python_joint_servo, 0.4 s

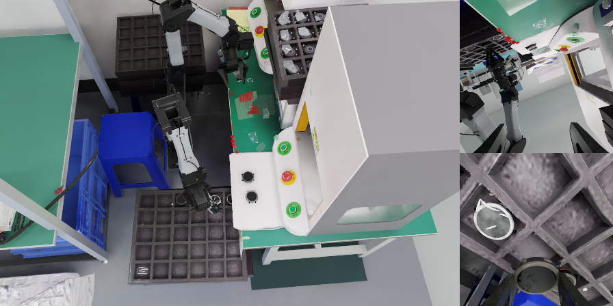R joints -72 99 36 -28 -1 -26, 71 -371 -50, 1 2 -100, -72 -69 -2, 46. L joints 8 91 50 -57 74 -60, 252 30 149, 9 -96 -28, 93 -2 36, 66. Camera 152 -873 1353, 4 44 -90, 100 -8 0
right.servo_j([-1.256, 1.727, 0.629, -0.487, -0.015, -0.457])
right.gripper.move(0.046)
left.servo_j([0.139, 1.587, 0.871, -0.986, 1.290, -1.045])
left.gripper.move(0.066)

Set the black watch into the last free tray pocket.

right.servo_j([-1.251, 1.768, 0.578, -0.400, -0.003, -0.426])
right.gripper.move(0.039)
